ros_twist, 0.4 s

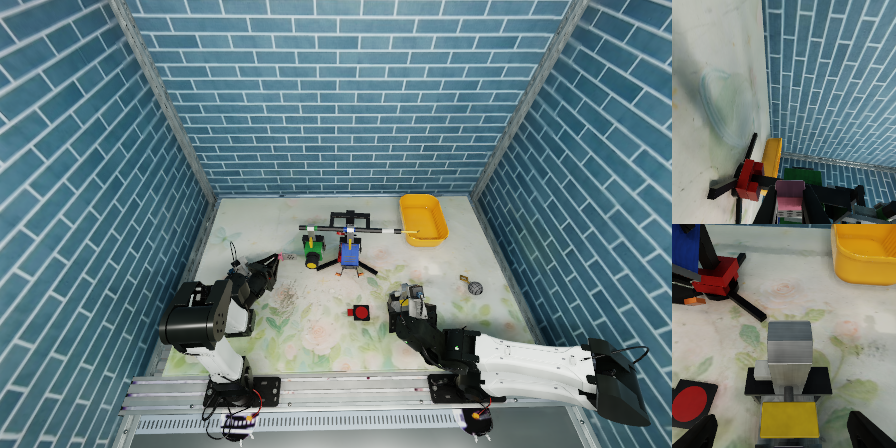R 197 -154 95, 84 13 -53, 14 -99 -1, 87. L 359 244 111, 90 -42 -10, 13 6 99, 17. Camera -127 61 877, 64 -2 -77, -2 -100 1

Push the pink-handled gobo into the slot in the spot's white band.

right_twist: {linear: {x: 0.000, y: 0.001, z: -0.001}, angular: {x: 0.00, y: 0.00, z: 0.00}}
right_gripper: {position: 0.088}
left_twist: {linear: {x: 0.000, y: 0.000, z: 0.000}, angular: {x: 0.00, y: -0.01, z: 0.00}}
left_gripper: {position: 0.000}
